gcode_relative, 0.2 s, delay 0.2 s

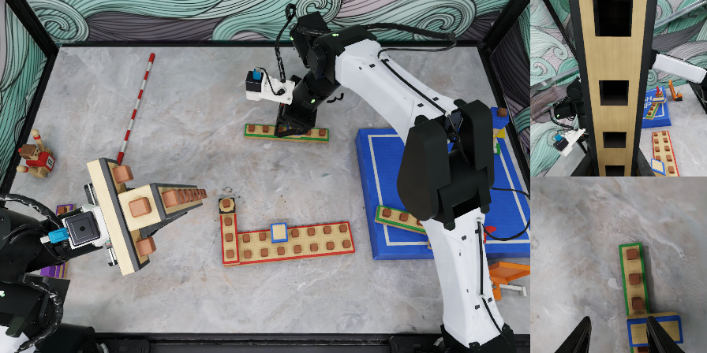R 447 -25 77, 3 45 -90, 98 -18 -6, 51. L 181 126 282, 31 -95 8, -85 -31 -42, 31. Camera -3 7 717, 45 0 -89, 0 -100 0

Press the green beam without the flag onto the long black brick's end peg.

T1 G91 G1 X4.7 Y-0.2 Z-3.1 A0.4 B-1.1 C1.1 S51.6
T2 G91 G1 X0.0 Y0.0 Z0.0 A0.0 B0.0 C0.0 S17.6
